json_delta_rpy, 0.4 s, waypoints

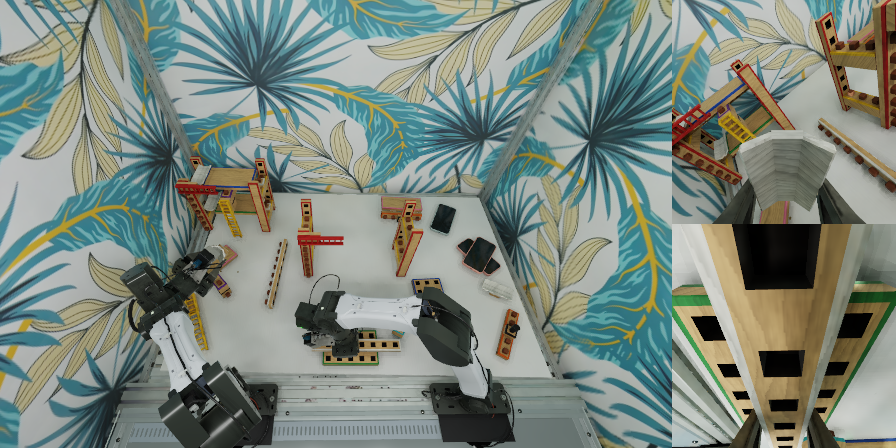R 130 7 36, 0 -25 -97, 100 -1 0, 31. L 298 373 235, 88 -40 -25, -47 -75 -47, 43. Camera -114 65 896, 62 -2 -78, -1 -100 2

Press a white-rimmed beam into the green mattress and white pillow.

{"right": {"position": {"x": -1.5, "y": 2.5, "z": -14.6}, "rotation": {"roll": -0.1, "pitch": 0.7, "yaw": -0.3}, "grip": 0.00}, "left": {"position": {"x": 0.0, "y": 0.0, "z": 0.1}, "rotation": {"roll": -0.1, "pitch": 0.0, "yaw": 0.0}, "grip": 0.00}}
